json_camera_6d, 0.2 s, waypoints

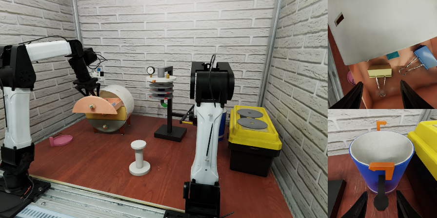R 219 61 859, 42 14 90, 89 15 -44, 45. L -360 -67 883, 13 81 58, 91 14 -40, 62. Camera 462, 0 -95 -32
{"right": {"position": [0.219, 0.061, 0.859], "rotation": [0.194, -0.979, 0.061, 0.887, 0.148, -0.438], "gripper": 0.045}, "left": {"position": [-0.360, -0.067, 0.883], "rotation": [0.402, -0.574, 0.714, 0.907, 0.142, -0.396], "gripper": 0.062}}

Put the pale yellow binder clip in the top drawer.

{"right": {"position": [0.219, 0.062, 0.859], "rotation": [0.194, -0.979, 0.062, 0.886, 0.148, -0.438], "gripper": 0.045}, "left": {"position": [-0.350, -0.064, 0.885], "rotation": [0.512, -0.564, 0.648, 0.840, 0.169, -0.516], "gripper": 0.062}}
